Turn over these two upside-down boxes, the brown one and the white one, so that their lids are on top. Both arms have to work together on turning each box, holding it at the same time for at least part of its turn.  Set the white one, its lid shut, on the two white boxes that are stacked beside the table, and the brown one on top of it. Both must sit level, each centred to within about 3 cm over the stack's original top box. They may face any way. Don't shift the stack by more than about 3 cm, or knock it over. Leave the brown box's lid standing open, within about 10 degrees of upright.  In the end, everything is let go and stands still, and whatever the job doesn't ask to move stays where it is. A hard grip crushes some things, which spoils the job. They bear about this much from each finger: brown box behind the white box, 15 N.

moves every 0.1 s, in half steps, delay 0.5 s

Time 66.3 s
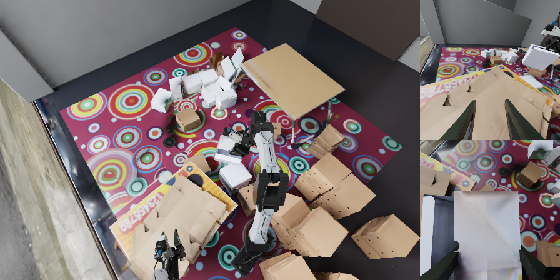C560 R525729374448584515529500596066 L459732283487521597597484517049

R435494447497466506500
R433496442496464507500
R443496449496470507500
R438496447497468506500
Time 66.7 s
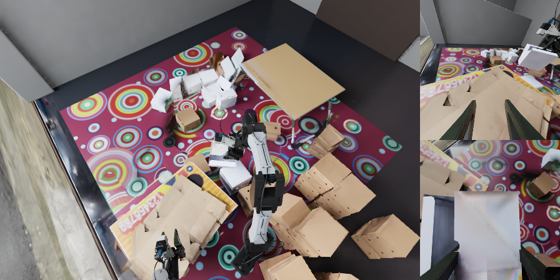C560 R516729368446584507513500599066 L459732283487521597597484517049

R433496442496464507500
R443496449495470506500
R439496448497468506500
R436498448497466506500
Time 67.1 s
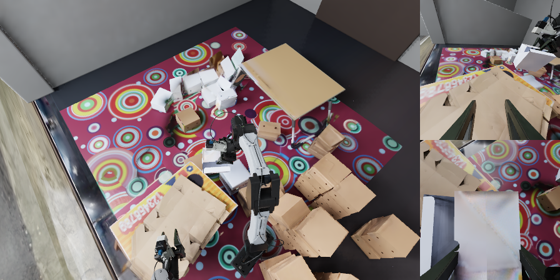C560 R506729361446584498496500600066 L459732283487521597597484517049

R444498455496470504500
R439498454495468506500
R437498456497466506500
R445502465496472504500
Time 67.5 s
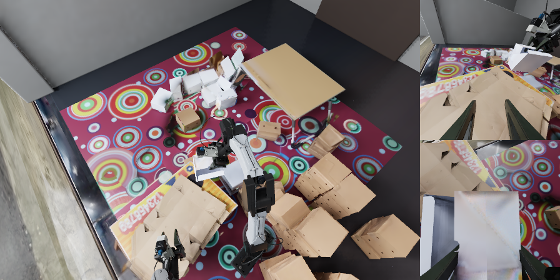C560 R497729354447584489480500598066 L459732283487521597597484517049

R437510459493468504500
R434514457492466503500
R444514463492472503500
R439514459492468503500
